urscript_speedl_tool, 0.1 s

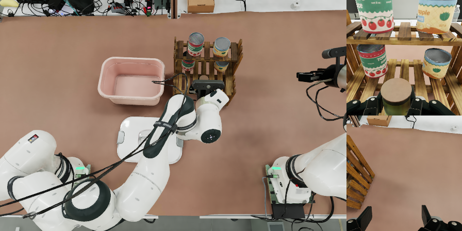R 516 712 423, -11 82 57, 98 0 19, 82. L 131 860 474, 3 48 88, 100 -1 -3, 42. Camera 1063, -1 94 33, 100 1 0

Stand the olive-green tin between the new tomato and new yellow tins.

speedl(in_tool([0.000, 0.000, 0.000, 0.00, 0.00, 0.00]), a=5) # right
rq_move(20) # right
speedl(in_tool([-0.005, -0.006, 0.004, 0.03, -0.01, 0.02]), a=5) # left
rq_move(251) # left
